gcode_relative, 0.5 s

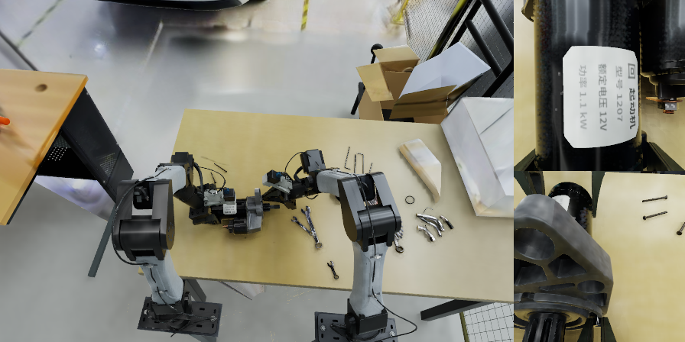R 362 28 44, -7 87 -49, 100 8 0, 7. L 304 181 30, 5 -49 -87, -100 -9 0, 73. Camera -109 30 918, 54 3 -84, 8 -100 1

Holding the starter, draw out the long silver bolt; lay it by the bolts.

T1 G91 G1 X3.4 Y-28.2 Z0.5 A0.1 B-0.5 C0.7 S0.0
T2 G91 G1 X-0.2 Y3.5 Z-2.3 A-1.0 B0.0 C-0.3 S32.0
